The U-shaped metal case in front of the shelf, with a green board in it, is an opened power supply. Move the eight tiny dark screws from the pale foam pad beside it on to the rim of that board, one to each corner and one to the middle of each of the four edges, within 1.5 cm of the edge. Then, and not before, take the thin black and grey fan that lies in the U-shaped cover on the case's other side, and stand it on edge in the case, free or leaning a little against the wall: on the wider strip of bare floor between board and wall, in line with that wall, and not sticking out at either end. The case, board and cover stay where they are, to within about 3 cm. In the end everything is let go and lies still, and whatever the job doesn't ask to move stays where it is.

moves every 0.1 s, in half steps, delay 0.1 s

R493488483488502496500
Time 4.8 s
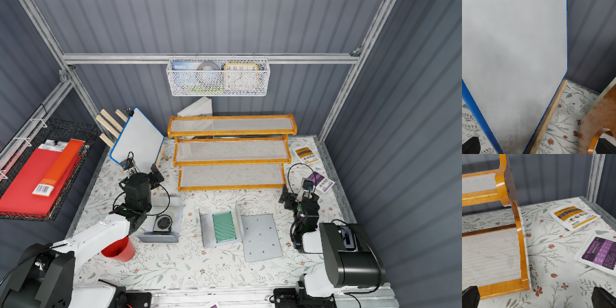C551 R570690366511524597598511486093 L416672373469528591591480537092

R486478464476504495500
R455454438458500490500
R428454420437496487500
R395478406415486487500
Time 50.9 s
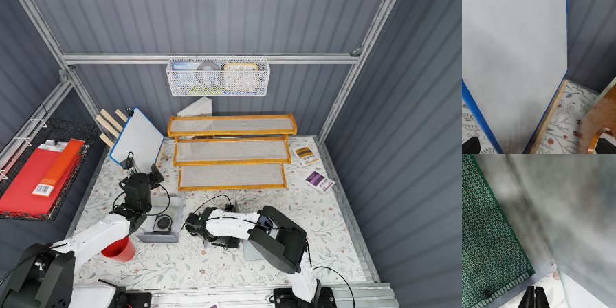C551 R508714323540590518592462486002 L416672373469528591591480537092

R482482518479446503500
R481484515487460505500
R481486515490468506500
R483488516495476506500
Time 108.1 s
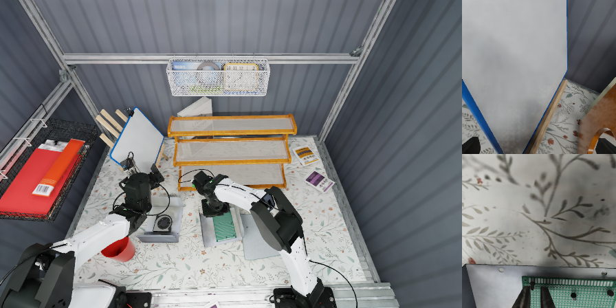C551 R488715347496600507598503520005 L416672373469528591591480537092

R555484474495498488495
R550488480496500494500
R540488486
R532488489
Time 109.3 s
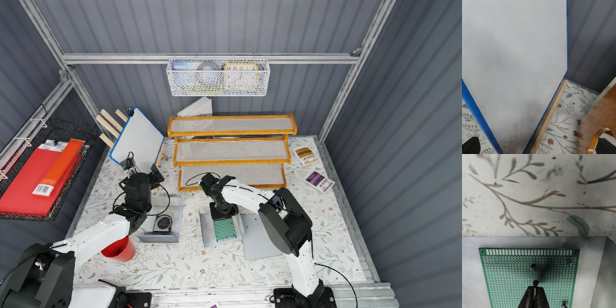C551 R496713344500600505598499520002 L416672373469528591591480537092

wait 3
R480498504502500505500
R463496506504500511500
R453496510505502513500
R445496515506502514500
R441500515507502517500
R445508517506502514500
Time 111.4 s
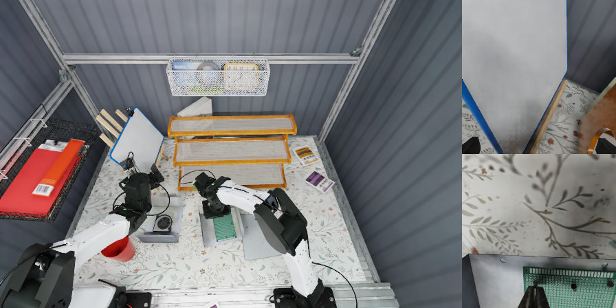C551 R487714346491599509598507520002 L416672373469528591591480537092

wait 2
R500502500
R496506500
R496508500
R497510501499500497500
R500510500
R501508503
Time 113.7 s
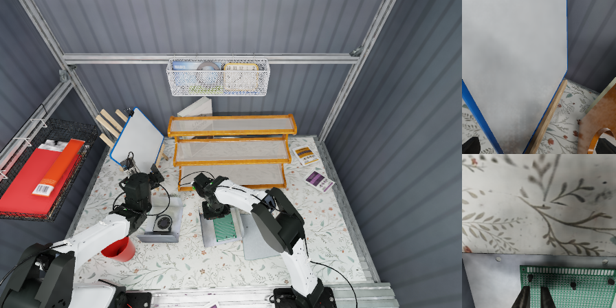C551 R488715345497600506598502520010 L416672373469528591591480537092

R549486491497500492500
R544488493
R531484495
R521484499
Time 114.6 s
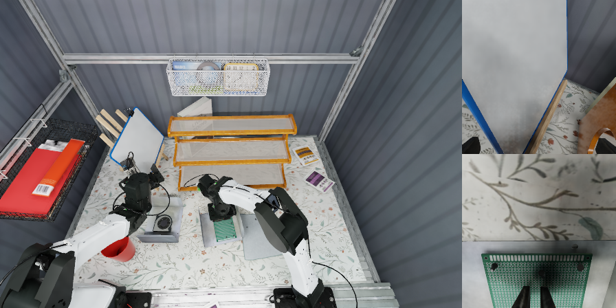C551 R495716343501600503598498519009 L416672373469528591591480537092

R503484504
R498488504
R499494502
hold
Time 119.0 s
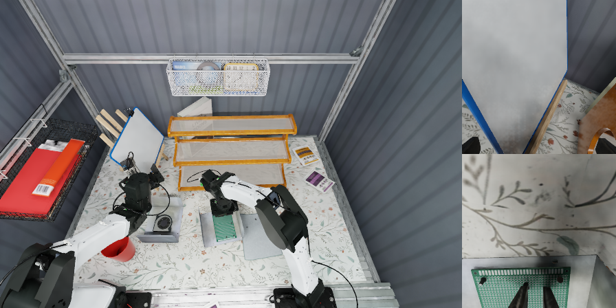C551 R496715348502600504598497518014 L416672373469528591591480537092

R492488498502500505500
R492488498502500505500
R492490498502500505500
R492490498502500505500
R492494498
R492498498
R492502498500500504500
R492506498
R492510498499500502500
R492512498
R492512498
R492512498
R492512498
R492512498
R492512498
R492512498
R492512498
R492512498
R492494498
R492476498
R491468496
R491462496498500504500
R489470495496498507500
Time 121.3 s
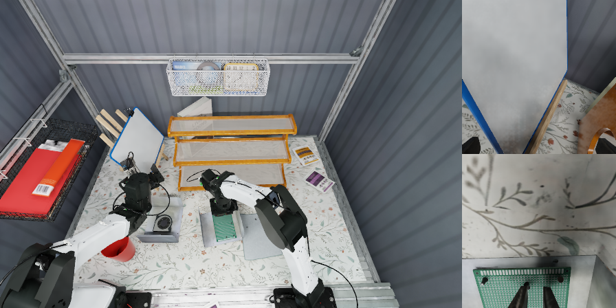C551 R496714348502600504598497518014 L416672373469528591591480537092

R490480493495498506500
R496490496495496506500
R497496501497496505500
R497490501
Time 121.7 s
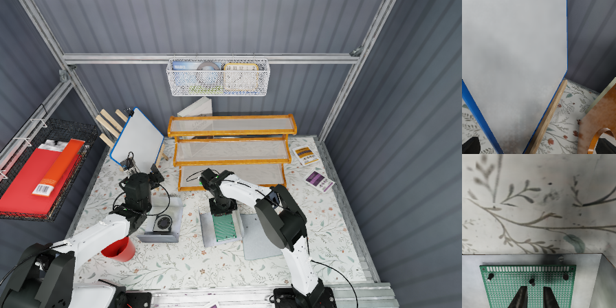C551 R495715347501600501598499520014 L416672373469528591591480537092

R495486502
R496484503
R496484503
R496484503
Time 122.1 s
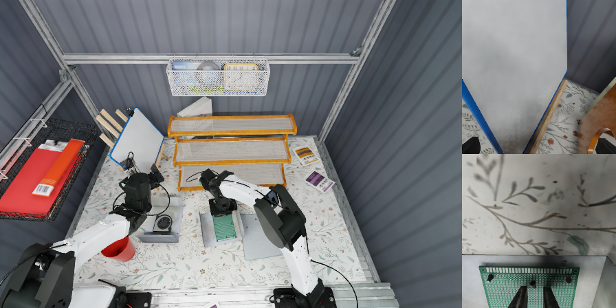C551 R495715347501600501598499521014 L416672373469528591591480537092

R496484503
R496484503
R498484504
R498486504
R496486503
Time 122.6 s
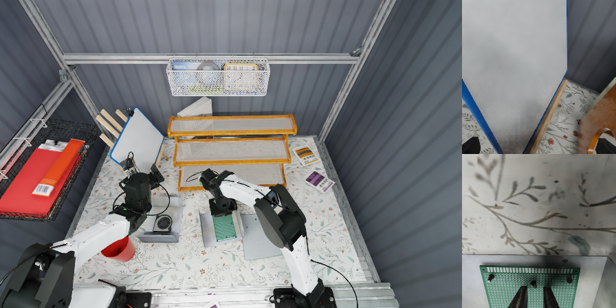C551 R495714347500600501598500521014 L416672373469528591591480537092

R496486503
R497486501
R497488501
R499492502
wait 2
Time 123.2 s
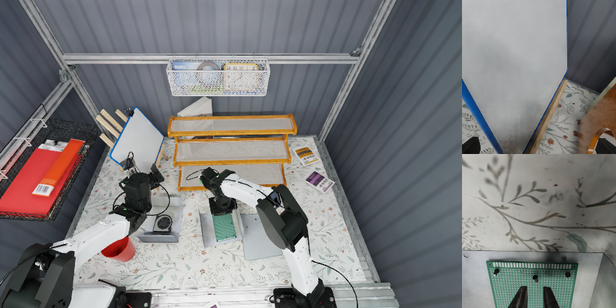C551 R495713348498600502598501521014 L416672373469528591591480537092

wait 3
R500508500499502497500
R498514504
R498518504497502496500
R498522504
R498524504496502496500
R498526504496502496500
R498530504494502495500
R499530502494502495500
R500528500494502495500
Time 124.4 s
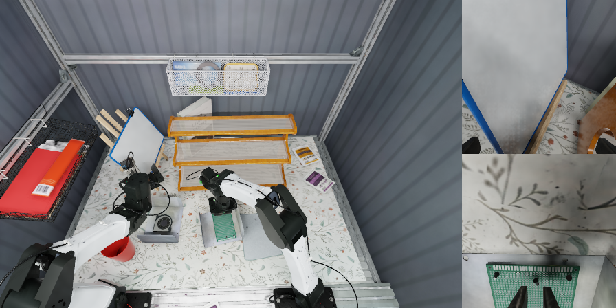C551 R494714348499600501598501521014 L416672373469528591591480537092

R500524500496502496500
R500522500496502496500
R500522500496502496500
R500522500496502496500
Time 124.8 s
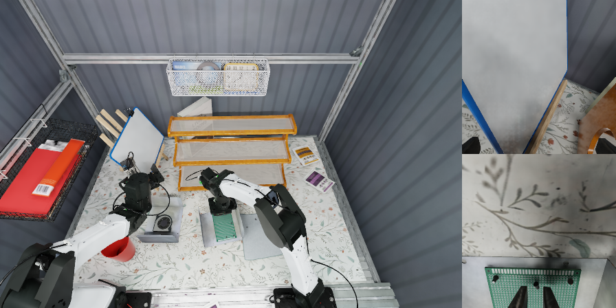C551 R494714348499600501598501521014 L416672373469528591591480537092

R503518499496500496500
R504510497
R504508497
R504508497
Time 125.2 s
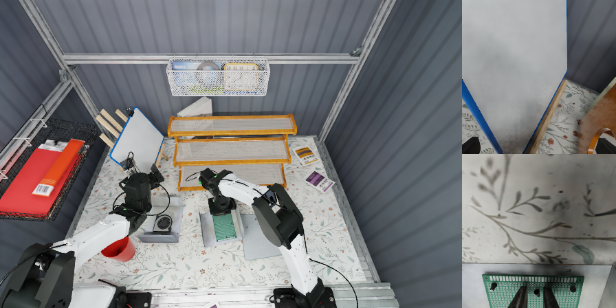C551 R494716348500600500598500521014 L416672373469528591591480537092

R503508499
R504508497
R504508497
R503508499
R503508499
R503506499498500499495
R503506499498502499495
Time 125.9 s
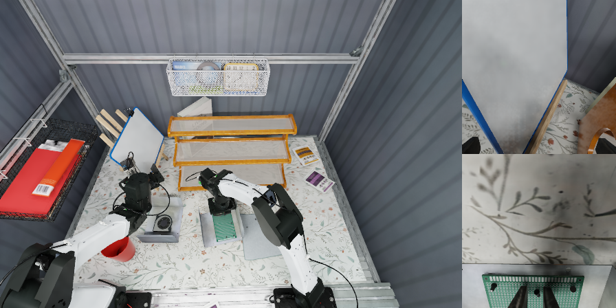C551 R494716348501600500598499521012 L416672373469528591591480537092

R501506498498502499495
R499506497500500500495
R499506497500500500495
R499506497
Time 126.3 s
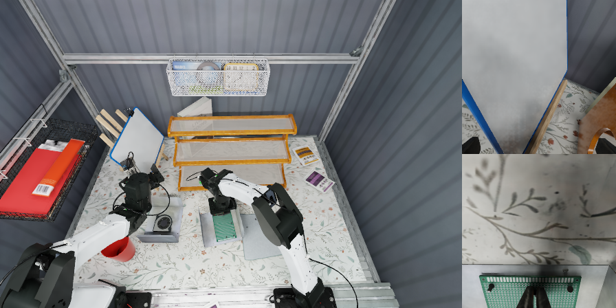C551 R494716349501600500598499520003 L416672373469528591591480537092

R500506496
R501506494
R505490498502500496507
R510474503503500495500
R504472511516500499500
R497468519530500503500
R495474515528500507500
R494480513521502506500
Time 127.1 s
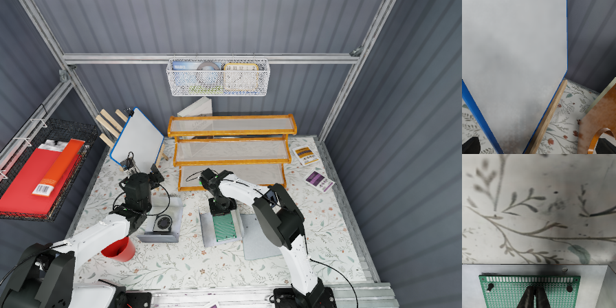C551 R495716349500600504598499521003 L416672373469528591591480537092

R493482514515502505500
R494486513512502504500
R494486513512502504500
R494486513512502504500
R494486513512502504500
R494486513512502504500
R494484513512500504500
R494484513512500504500
R494486513512500504500
R494486513512500504500
R498482504507500504500
R503480495503500504500
R504472497504500504500
R505464498506500505500
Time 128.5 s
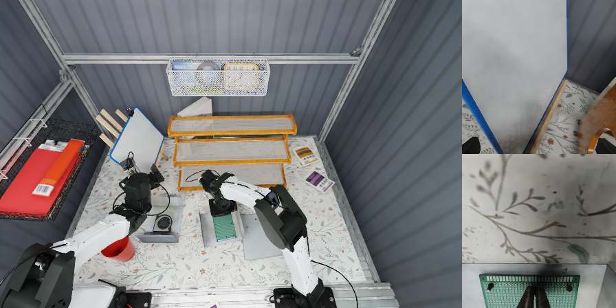C551 R495716349500600505598499520003 L416672373469528591591480537092

R503462499506500505500
R499460502508498506500
R495462502508498506500
R493464505508498506500
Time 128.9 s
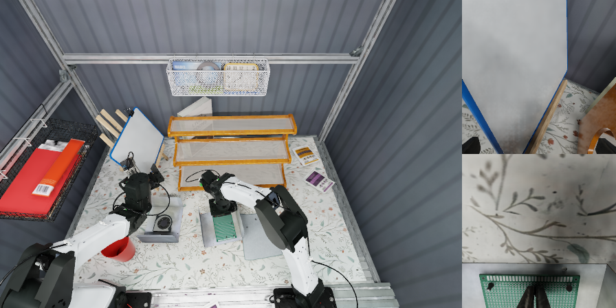C551 R495716349499600506598500520003 L416672373469528591591480537092

R491468509506500505500
R490470511506500505500
R490476511507500504500
R490480511505500503500
R490480511505500503500
R490480511505500503500
R491480509505500503500
R491480509505500503500
R491480509505500503500
R491480509506500505500
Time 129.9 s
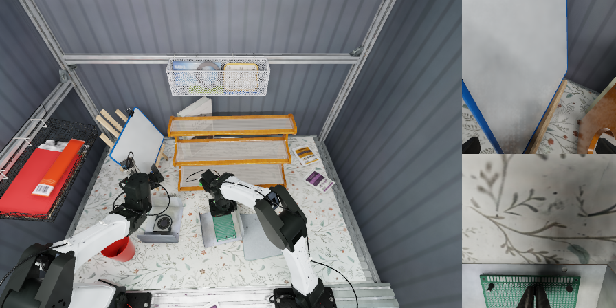C551 R494716349499600506598499520003 L416672373469528591591480537092

R493480510507500504500
R494482508505500503500
R495482506
R496482504
R498486504
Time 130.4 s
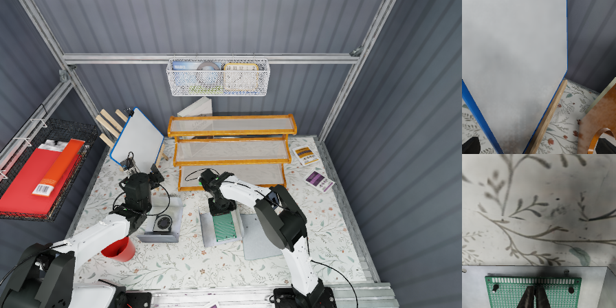C551 R494715350499600507598500520003 L416672373469528591591480537092

R499488502
R499488502
R499490502
R499490502
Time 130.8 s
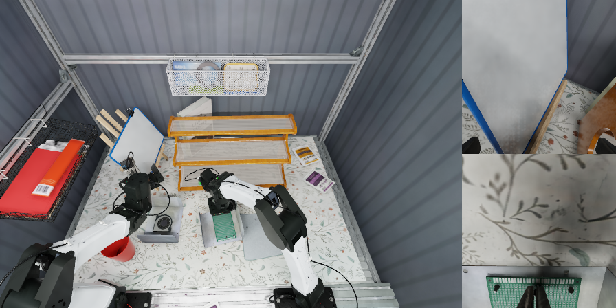C551 R494714350499600507598500520003 L416672373469528591591480537092

R500492500
hold
hold
hold
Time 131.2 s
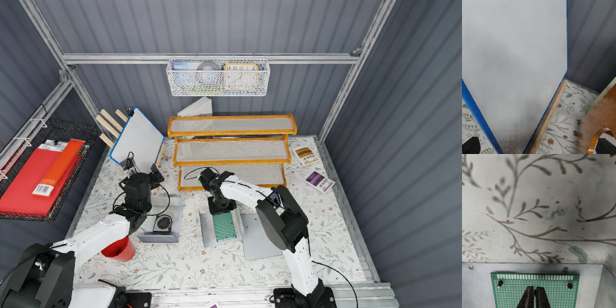C551 R493713350498600508598500520003 L416672373469528591591480537092

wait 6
R501508498
R501512498
R501516498496500498500
R501520498
R502522496496500496500
R501524498496500496500
R501526498496498496500
R501524498
R500524500495500497514
R500524500496500496506
R500524500
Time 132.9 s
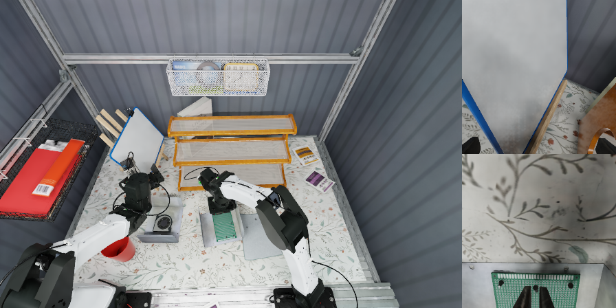C551 R493713350498600508598500520013 L416672373469528591591480537092

R501522498
R501516498
R500506500
hold
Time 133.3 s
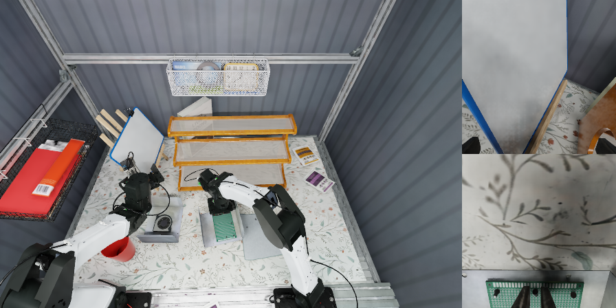C551 R493716350499600507598499520010 L416672373469528591591480537092

R501490498
R502476496
R502450496
R502426496
